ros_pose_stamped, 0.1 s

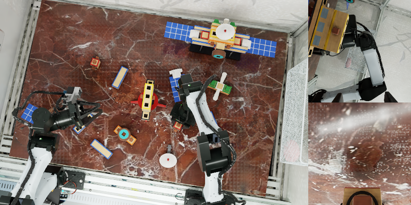R 279 -136 39, -45 17 -88, -31 -95 -3, 31. L 270 159 238, 44 -90 -5, 30 10 95, 39. Camera 126 -62 1361, 17 3 -98, 15 -99 0
right_pose: {position: {x: 0.2788, y: -0.1358, z: 0.0394}, orientation: {x: -0.958, y: 0.146, z: 0.241, w: 0.054}}
right_gripper: {position: 0.0310}
left_pose: {position: {x: 0.2701, y: 0.1586, z: 0.2379}, orientation: {x: 0.668, y: 0.276, z: 0.047, w: 0.689}}
left_gripper: {position: 0.0389}

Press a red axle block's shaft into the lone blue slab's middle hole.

right_pose: {position: {x: 0.2777, y: -0.1670, z: 0.0712}, orientation: {x: -0.968, y: 0.108, z: 0.171, w: 0.146}}
right_gripper: {position: 0.0000}
left_pose: {position: {x: 0.2700, y: 0.1585, z: 0.2377}, orientation: {x: 0.668, y: 0.277, z: 0.047, w: 0.689}}
left_gripper: {position: 0.0386}
